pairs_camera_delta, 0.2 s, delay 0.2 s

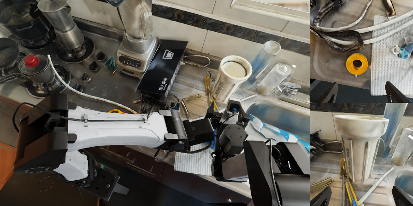R 265 14 683, 27 -76 60, 96 20 -18, 95. L 55 129 638, 6 22 97, 99 13 -9, 77. Camera 706, 0 -48 -88

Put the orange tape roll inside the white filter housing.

R: position x=-2 y=-25 z=-23 rotation rx=+8.8 ry=-0.2 rz=+0.6 | L: position x=-3 y=+1 z=+5 rotation rx=+1.3 ry=-2.0 rz=-1.3 grip=-1
